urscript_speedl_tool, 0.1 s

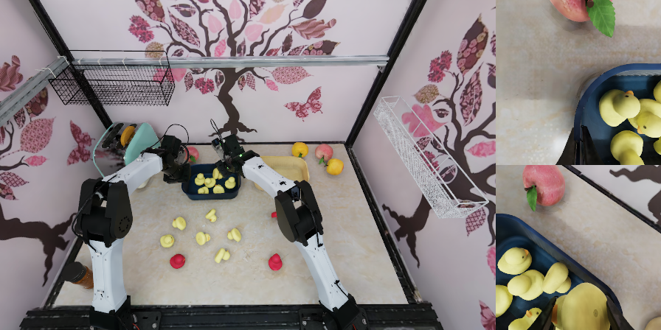R -98 704 599, -36 74 56, 77 -10 63, 46. L -268 745 561, 10 93 34, 99 -12 4, 6. Camera 796, 0 76 65, 100 0 0

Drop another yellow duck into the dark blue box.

speedl(in_tool([0.000, 0.000, 0.000, 0.00, 0.00, 0.00]), a=5) # right
rq_move(254) # right
speedl(in_tool([0.000, 0.000, 0.000, 0.00, 0.00, 0.00]), a=5) # left
rq_move(255) # left
